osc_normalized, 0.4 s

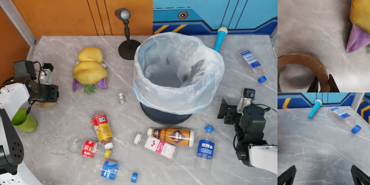R 377 -321 67, 89 -12 -45, -13 -99 0, 93. L 430 390 43, 41 -8 -91, -10 -99 4, 17. Camera -4 -5 854, 48 6 -88, 2 -100 -5

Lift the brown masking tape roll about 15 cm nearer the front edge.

[0.000, 0.000, 0.000, 0.000, 0.000, 0.000, -1.00, 0.003, 0.000, -0.072, 0.001, -0.007, -0.008, 1.00]
